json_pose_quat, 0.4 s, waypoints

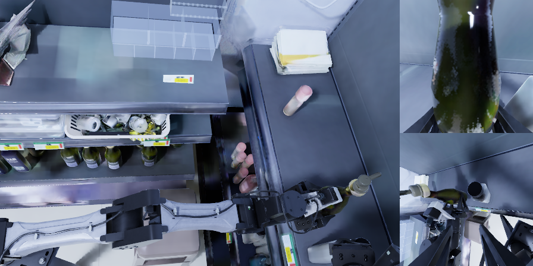R 160 -374 250, 60 -30 -75, -79 -39 -47, 49. L 307 -394 125, 46 -87 -15, -88 -47 1, 66. Camera 4 0 828, 48 -4 -88, 25 -95 18
{"right": {"position": [0.160, -0.374, 0.250], "rotation": [0.059, -0.757, 0.547, -0.352], "gripper": 0.049}, "left": {"position": [0.307, -0.394, 0.125], "rotation": [0.340, 0.651, -0.387, 0.557], "gripper": 0.066}}

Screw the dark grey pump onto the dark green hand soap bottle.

{"right": {"rotation": [0.059, -0.757, 0.547, -0.351], "gripper": 0.051}, "left": {"position": [0.310, -0.396, 0.083], "rotation": [0.351, 0.658, -0.413, 0.524], "gripper": 0.025}}
